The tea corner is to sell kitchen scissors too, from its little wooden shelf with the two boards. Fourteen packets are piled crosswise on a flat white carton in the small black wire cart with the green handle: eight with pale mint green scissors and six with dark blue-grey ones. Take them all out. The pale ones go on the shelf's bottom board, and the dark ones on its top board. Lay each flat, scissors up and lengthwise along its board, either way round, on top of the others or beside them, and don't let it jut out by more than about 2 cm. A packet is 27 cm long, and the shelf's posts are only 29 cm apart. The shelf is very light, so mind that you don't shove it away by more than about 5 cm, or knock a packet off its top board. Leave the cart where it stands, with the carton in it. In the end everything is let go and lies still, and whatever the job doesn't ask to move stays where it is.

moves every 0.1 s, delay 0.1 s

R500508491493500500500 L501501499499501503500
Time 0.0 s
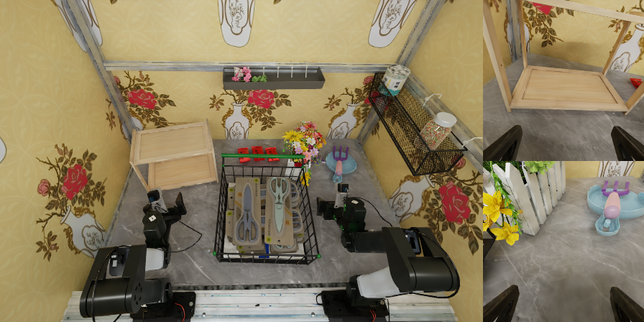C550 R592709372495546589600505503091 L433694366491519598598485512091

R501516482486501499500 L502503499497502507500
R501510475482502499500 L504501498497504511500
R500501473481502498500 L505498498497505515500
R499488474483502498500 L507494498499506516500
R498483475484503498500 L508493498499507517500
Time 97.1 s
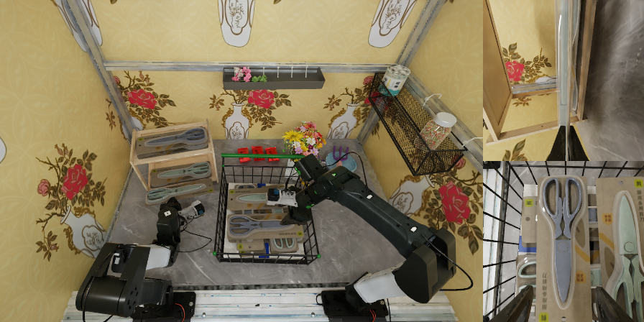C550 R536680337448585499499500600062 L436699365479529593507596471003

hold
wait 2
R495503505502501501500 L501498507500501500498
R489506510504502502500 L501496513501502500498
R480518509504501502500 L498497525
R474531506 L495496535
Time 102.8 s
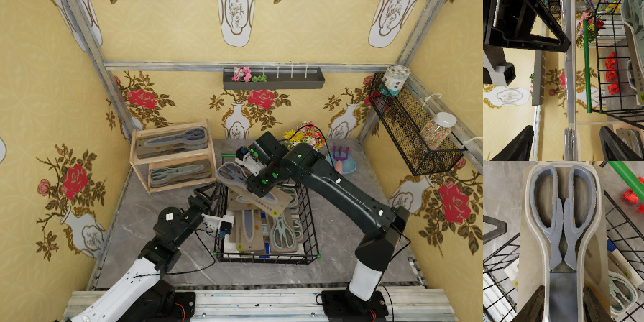C550 R511659353463588531565501576038 L489657347563500578499600500067

R497489503504500502490 L520502496501504500500
R497490503503500502490 L518503504499502501500
R498493503 L515507511498500502500
R499495502 L513503513498500502500
L508496511
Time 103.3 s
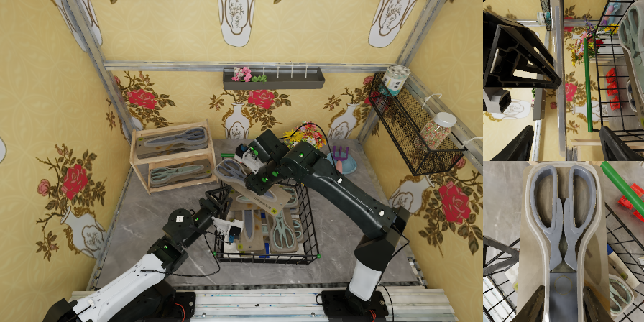C550 R511657354462586533565500576038 L496661348566503575498600498067

L506488509
L506490509
L507494508
L507496508499500501500
L507496508
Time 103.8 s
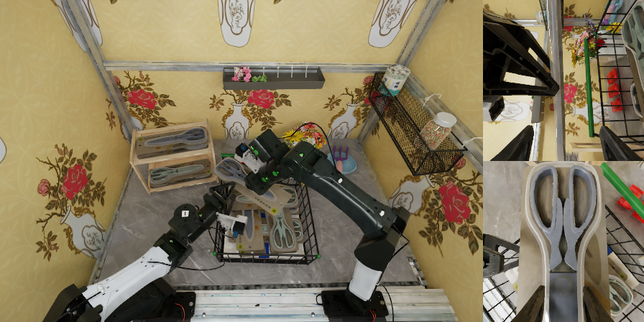C550 R511657354462586533565500576038 L498659351566501575499600499067

L506495508
L506497507
L505498506
L504497505499500501460
L503497504499500501460
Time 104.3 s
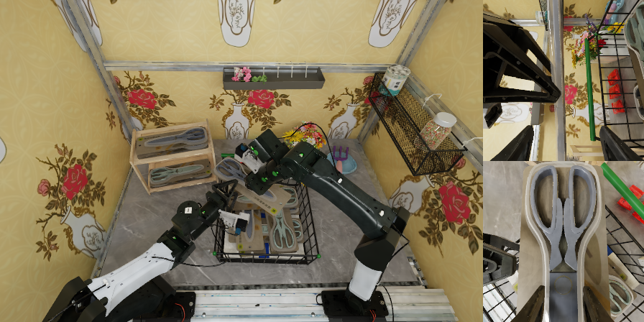C550 R511657354462586533565500576038 L499659353566501575499600499039

L503497503499500501460
L502499503499500502471
L502499503499500502482
L502500502
L502500502
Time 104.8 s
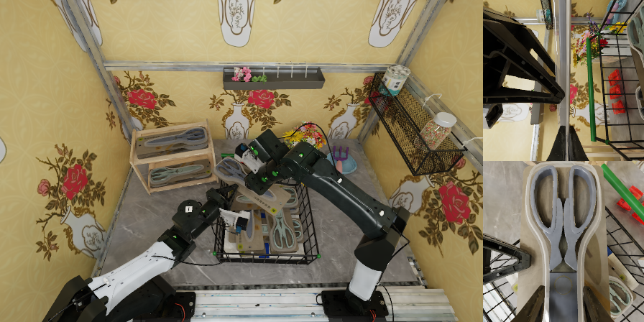C550 R511657354461586534565499576038 L500658353565501576500600498003

L502501501
R500501498 L501501500
R499502498 L501502500
R499502498 L501502500
R499502498 L500502500
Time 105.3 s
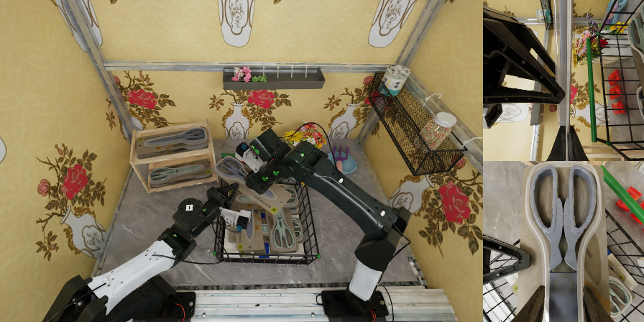C550 R511656354461585534565499576038 L500657354565502576499600498003

R499502498 L500502500
R499502498 L500502500
R499502498 L500502500
R499502498 L500502500
R500502498499500499517 L500502500
R500502497499500499517 L500502500
R503498495499500499515 L500503500
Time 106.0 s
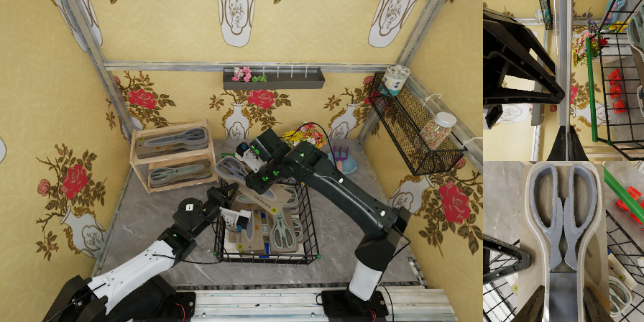C550 R510657353461586533564499577053 L500660354565506576493600499003

R509493497 L499498499498499496498
R513478498501501502500 L493496500498496495498
R513463497504500505500 L487499502497493497498
R510460499505495507500 L474500502495487499498
R508467500505490507500 L462500502495482500498
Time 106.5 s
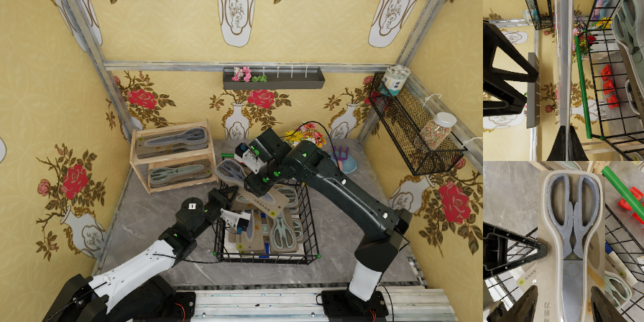C550 R511651351459585534563499578053 L498662354563510577489599496003

R512481502504484505500 L453496502496479501498
R517488507503480504500 L447496503496476501498
R516490507503484504500 L457500504496480500498
R518496507503482503509 L458498503496480500498
R519502507503479503509 L455495503496479500498
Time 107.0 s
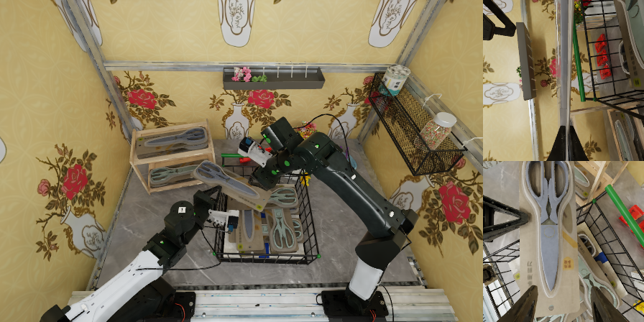C550 R514650354451583526546500589059 L482662354541518589483598488003

R516501505503482503505 L461491503498482498498
R520505510503481503500 L458485502499481497498
R519509510504479504500 L456485502498480497498
R515507507503482503500 L464487501499483496498
R518515510502484502500 L463483503499482494498
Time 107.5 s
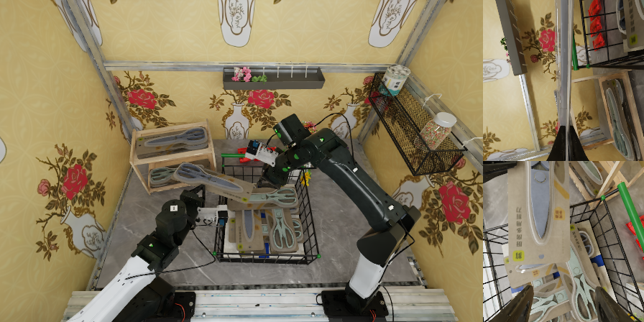C550 R521655358448584516529499596062 L469659354522521595482597483003

R517519512502483502500 L462481505499481493498
R513519509501487502500 L468482505500484492498
R514523511500489501500 L468481507500484491498
R512524510500488501500 L469485509499484491498
R513526510499489501500 L466484512498483491498
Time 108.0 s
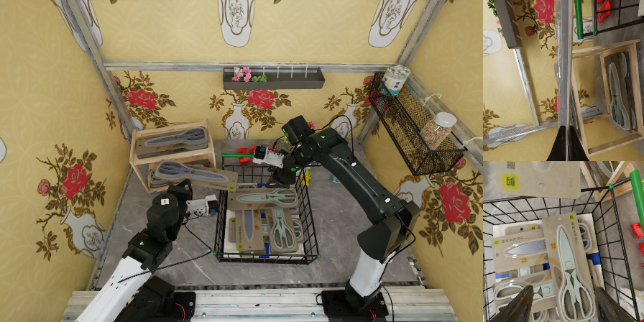C550 R526663361447584508512498599062 L456653357504524597487596477003

R514528510499490501500 L468483513499483490498
R513526508499491501500 L471485512500485490498
R511522507499492502500 L474487511500486490498
R509518506499493502500 L477485509502487490498
R509517505498495502500 L480485509503489491498
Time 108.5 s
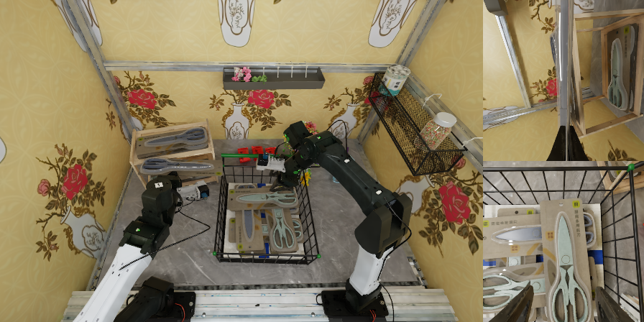C550 R530672364449586503503499600062 L448651362490529595493595470003

R507513503498496502500 L485487505503491491498
R507511503498497502500 L486489505503492492498
R507510503498498502500 L488488504503492492498
R508510502498498502500 L488488505504492492498
R508511502497499502500 L488488505504492492498
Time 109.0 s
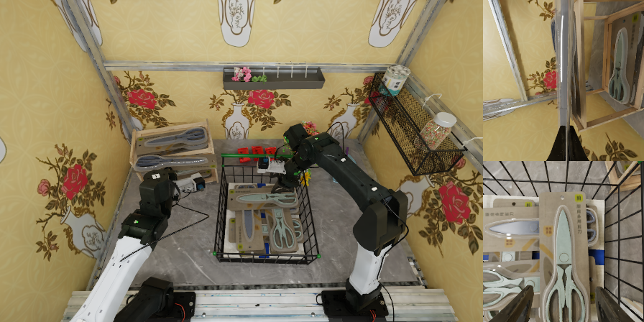C550 R531676364449586501499498600062 L444649364485531594496595468003

R508511502497499502500 L487489504504492492498
R508510502497499502500 L488489504504493492498
R508509502497499502500 L488489503505493493498
R507508502497499502500 L489489503505493493498
R506507501497499503500 L492490502505494493498
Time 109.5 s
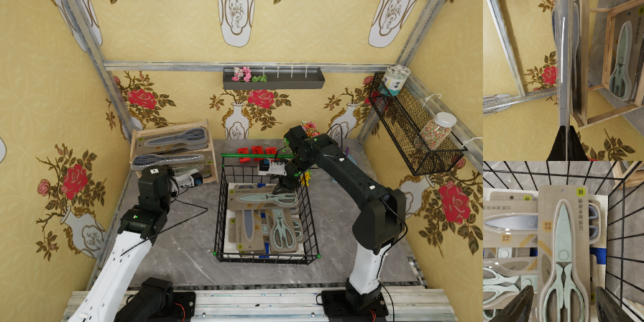C550 R531679365450587500496498600062 L441649366482533593499594467003

R506506500497500503500 L493489502505495493498
R506504500497500503500 L494490501505495493498
R506503500497501503500 L494490501505495493498
R506502501498501503500 L494490501505495493498
R506502501497501503500 L494491500505496493498
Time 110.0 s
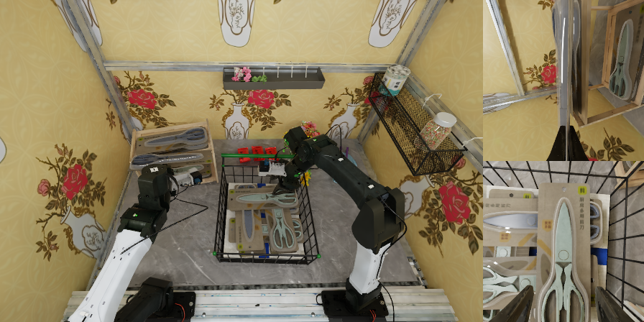C550 R532680365449586499496499600062 L441648366481533592501594467003

R505501500 L495491500505496494498
R502499499 L497493500504497496498
R500500498 L499493500504499498498
R500500497 L500493500504500499498
R501501498 L501494500503500500498
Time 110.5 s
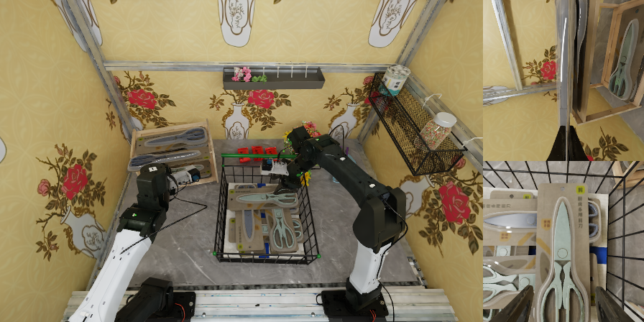C550 R533680366447585498496500600062 L439647366479531593506595470003

R501501498 L501496500
R501501499
hold
hold
hold
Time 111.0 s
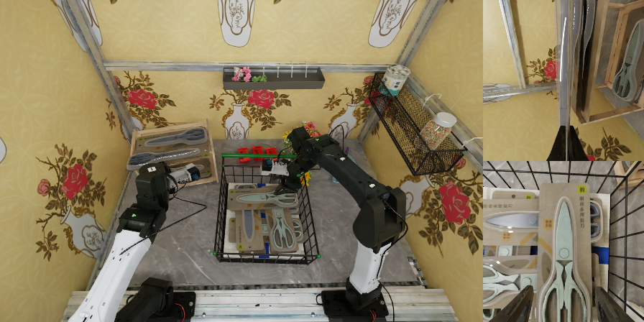C550 R533680365448585497496501600062 L439646366478529593506596471003

hold
R495504505502501500500 L501498507501502500498
R490506510504502501500 L501494514503503500498
R481518510505502501500 L499496528503503500498
R474527509504502501500 L495499540
R476523507504501501500 L496500534
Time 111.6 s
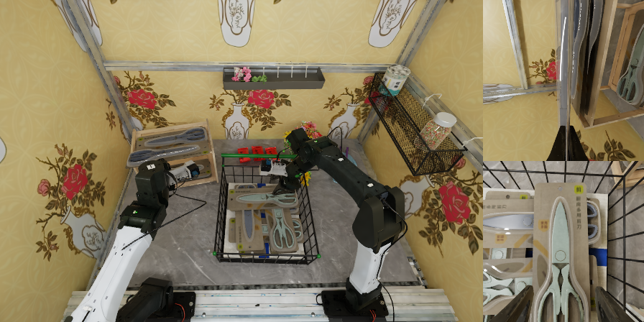C550 R530685366447585498497501600062 L438646372478528593507596473003

R479523507504501500500 L496499535
R483523507504501500500 L496497536501503500498
R486519506503501499500 L496495533
R488520504503501499500 L495499536
R490520505503501499500 L495502538
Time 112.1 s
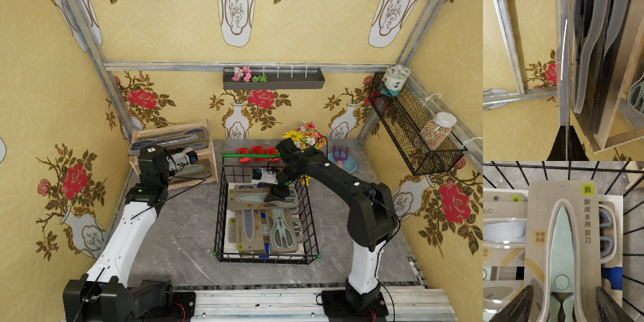C550 R524694365446584496496502600062 L435647385478529593507596472003

R493515505504502499500 L495501533
R494514504503501498500 L494502534501502501498
R495515501502501498500 L494501534
R497514499501501497500 L495507528500501501498
R498514499500501497500 L497518518497501500498
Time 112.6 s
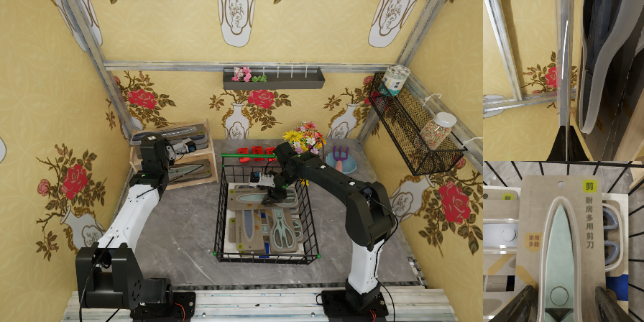C550 R523697366445584498496500600062 L431649398478528593507596473003

R498514498500501496460 L500526505491502499534
R498514498500501496460 L501529500486502498534
R499514498500501496460 L501528500483502497522
R500514500500501495463 L500526502480502496500
R501514499499501495463 L499522504483501496500
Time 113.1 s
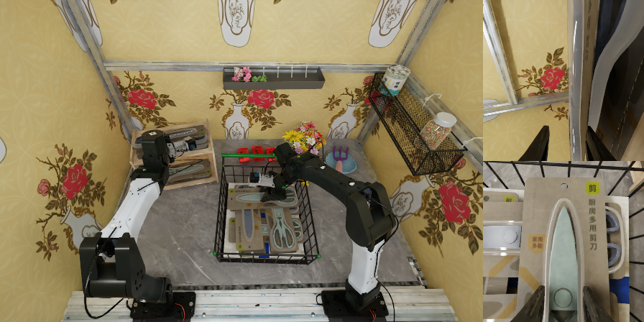C550 R522697365445583497496500600038 L432650400479534592508594467035

R502515498499501495463 L499521504486501497500
R503509493497501493490 L500526494487500498500
R505503489494502492490 L502528486488500498500
R503488491495502493490 L505526477490501498500
R502473493496501493490 L509522469492502498500
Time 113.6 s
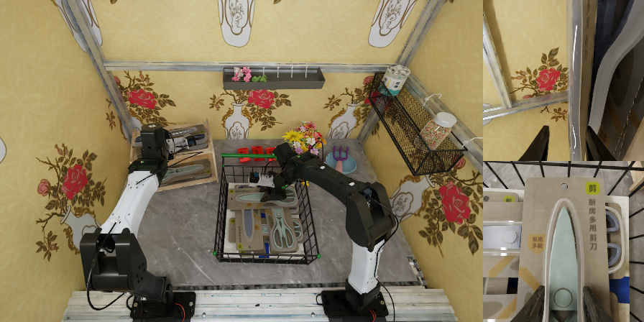C550 R522696365447585496496503600038 L431650398479540589509592461035

R502470493497501495490 L509519469493502499500
R500464498500505498490 L514514474496506499500
R498461503502508499490 L519518479497511500500
R498452501503514500490 L525524475498516501500
R497442499505518501490 L533523472500521502500
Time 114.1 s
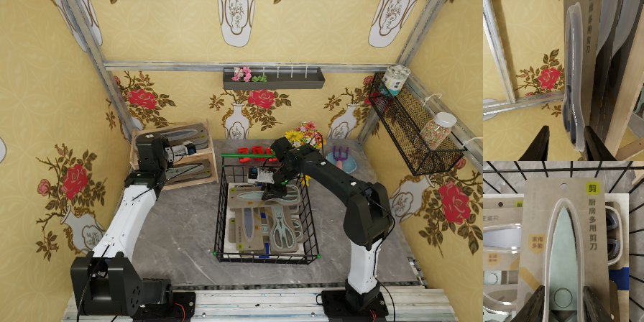C550 R523688364451587496505507600038 L436650388486536592506593465035

R498439495505521501490 L538519468503524502532
R497433494507523502490 L541516467504525502532
R497442498508518503490 L532516477502519501517
R496448497507520503490 L533517478502519501500
R495453497506522502490 L534520476502519501500
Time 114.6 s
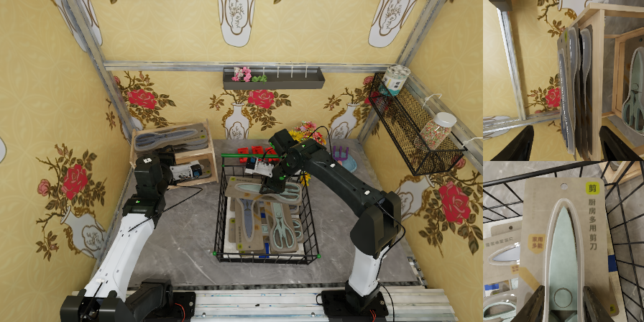C550 R521675361454588508526505596038 L447650377507525597498597475067

R495459499506519503490 L530523478500517501500
R493457497508518504490 L533520476501517500500
R493457496508519504490 L536518476502517500500
R493458497509517504490 L533521478500515500500
R492458497509516505490 L534520477501515500500
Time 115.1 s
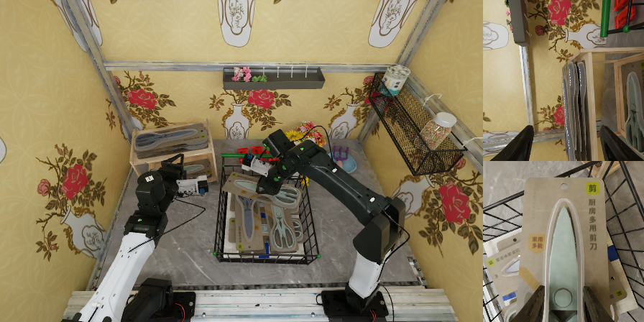C550 R518671358459590515543504590038 L458651368524517596495599484067

R494459499508516505490 L536519477501515500500
R495460499508515505490 L536522477500515500500
R494460499509514505490 L537522477500515500500
R494462498508513505490 L537522477501515499500
R495464499508512505490 L532523480500513500500
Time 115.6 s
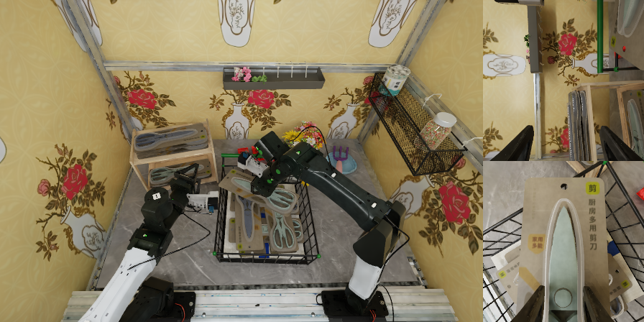C550 R514667355463590522556502583038 L473652358543507590496600495067

R495464500508512506490 L532522480500513499500
R495466500508512505490 L533520480500513499500
R493466499508510506490 L535521479500514499500
R491466500508507506490 L533521480499512499500
R494471502508505506490 L528520483499510499500
